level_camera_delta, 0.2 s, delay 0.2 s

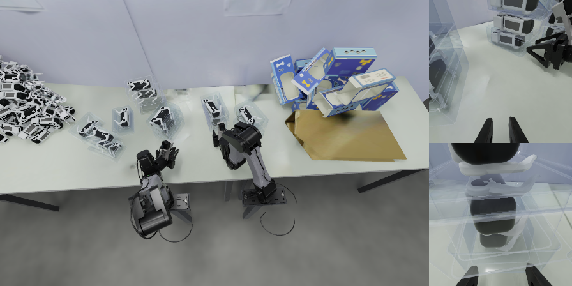R 3 954 571, -24 25 94, 97 1 25, 53. L -217 902 426, 50 36 79, 85 -1 -53, 19. Camera 987, -2 89 46, 100 2 0

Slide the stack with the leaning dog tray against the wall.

R480501548505504501499 L462516492499493496515
